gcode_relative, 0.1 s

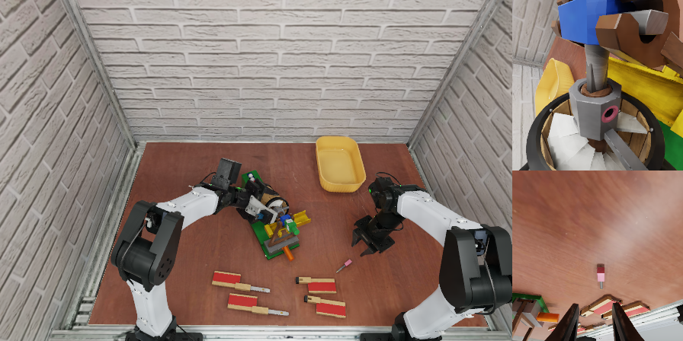R 249 -239 76, -11 26 -96, -84 -54 -5, 34. L 369 25 128, 18 -82 -55, -57 37 -74, 71. Camera -131 70 901, 63 0 -77, 0 -100 0

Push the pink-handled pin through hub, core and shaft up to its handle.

T1 G91 G1 X-0.2 Y0.4 Z-0.2 A0.0 B0.0 C0.0 S31.7
T2 G91 G1 X0.0 Y0.0 Z0.0 A0.0 B0.0 C0.0 S29.4
